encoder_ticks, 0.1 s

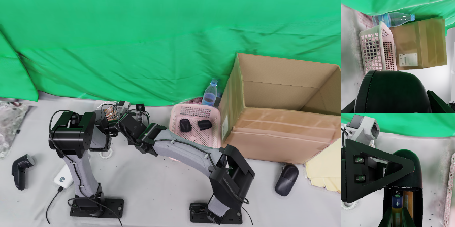R joints 58 93 72 -37 26 41, 269 79 160, 61 18 -77, 19 -98 -8, 14. L joints 2 113 31 82 76 -82, 337 84 124, 28 -96 -2, -11 -5 99, 77. Camera -109 -40 877, 55 0 -84, 4 -100 2
2709,3104,2871,1626,2338,2520,14,2076,3336,2403,2977,2910,1116,77

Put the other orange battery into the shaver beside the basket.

2709,3098,2859,1641,2338,2521,0,2076,3336,2403,2977,2910,1118,36
